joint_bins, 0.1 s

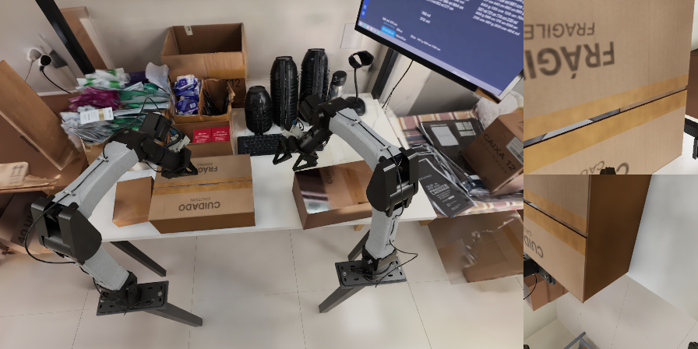R joints 21 108 103 -77 -41 14, 312 -141 209, -15 65 -75, 12 -74 -66, 91. L joints -24 98 91 -63 26 -26, 323 154 202, 11 -53 -84, -8 -85 52, 0. Camera -179 -32 907, 55 -3 -83, -10 -99 -3

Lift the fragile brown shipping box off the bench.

131 130 128 132 127 129 255 137 126 125 125 130 136 0
